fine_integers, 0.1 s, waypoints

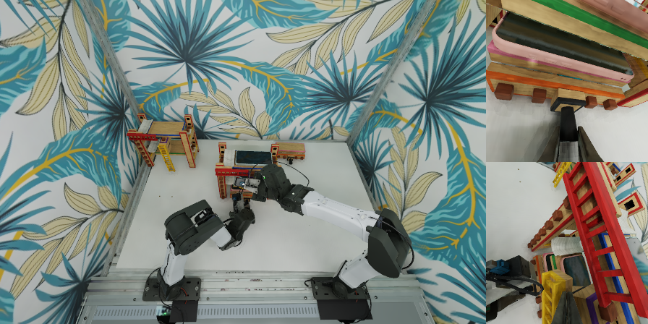R 337 30 198, 60 57 -56, 78 -25 58, 0. L 324 32 20, 86 -25 -45, -8 -93 36, 18. Camera -114 65 896, 62 -2 -78, -1 -100 2
33678,2971,19824,19929,19216,14681,0,32401,3184,2010,24020,1687,13906,1767

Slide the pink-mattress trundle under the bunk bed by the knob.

33708,2992,19848,19931,19225,14669,0,33809,2826,2091,23974,1650,13941,0
